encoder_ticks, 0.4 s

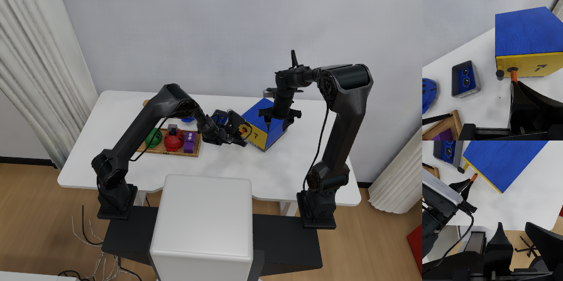R joints 18 97 -54 -1 48 20, 280 -208 222, 4 1 -100, 1 -100 -1, 50. L joints -50 144 -72 -29 -30 24, 372 -84 83, 65 -45 -62, -63 -77 -11, 5. Camera -478 -11 983, 67 3 -74, 5 -100 0
2255,3153,1432,2040,2600,2275,50,1481,3683,1228,1712,1704,2320,5

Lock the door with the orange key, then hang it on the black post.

2255,3153,1432,2040,2600,2275,50,1515,3659,1244,1856,1762,2146,0
